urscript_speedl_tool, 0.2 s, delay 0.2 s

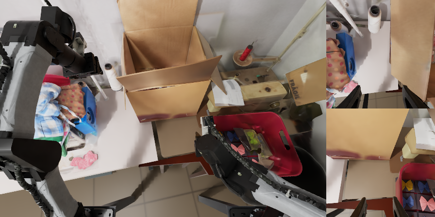R 153 571 179, -7 65 76, 99 -7 15, 39. L -263 439 369, 6 93 36, 98 -12 14, 62. Camera 850, 0 89 45, 100 0 0

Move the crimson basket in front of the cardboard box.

speedl(in_tool([-0.064, 0.011, 0.124, -0.04, -0.06, 0.01]), a=5) # right
rq_move(133) # right
speedl(in_tool([-0.180, 0.003, -0.045, 0.08, -0.09, 0.22]), a=5) # left
rq_move(85) # left
